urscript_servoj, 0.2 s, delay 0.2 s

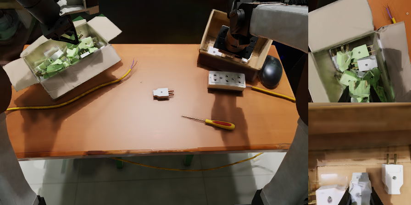R joints 2 115 80 -29 14 26, 470 -260 49, 42 -24 -88, -47 -88 1, 26. L joints 1 126 119 -75 16 69, 459 194 130, 14 -26 -95, -93 -37 -4, 27. Camera 28 3 564, 46 -3 -89, -4 -100 1
servoj([0.0264, 2.0151, 1.3939, -0.5094, 0.2471, 0.4600]) # right
rq_move(184) # right
servoj([0.0249, 2.1972, 2.0787, -1.3137, 0.2709, 1.1967]) # left
rq_move(182) # left

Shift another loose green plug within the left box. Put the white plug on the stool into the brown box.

servoj([0.0176, 2.0311, 1.3556, -0.3871, 0.2606, 0.4548]) # right
rq_move(149) # right
servoj([0.0123, 2.2337, 2.0101, -1.2534, 0.3433, 1.2494]) # left
rq_move(147) # left
